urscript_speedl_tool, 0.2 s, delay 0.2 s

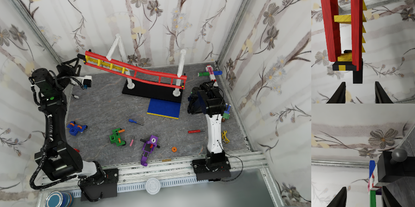R 353 871 649, 78 -3 62, 6 100 -3, 49. L -382 560 551, 33 7 94, -24 97 1, 42. Camera 961, -2 86 51, 100 2 0

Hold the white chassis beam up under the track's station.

speedl(in_tool([-0.003, 0.005, 0.003, 0.00, 0.04, 0.06]), a=5) # right
rq_move(130) # right
speedl(in_tool([-0.002, 0.000, 0.001, 0.01, 0.02, 0.00]), a=5) # left
rq_move(142) # left
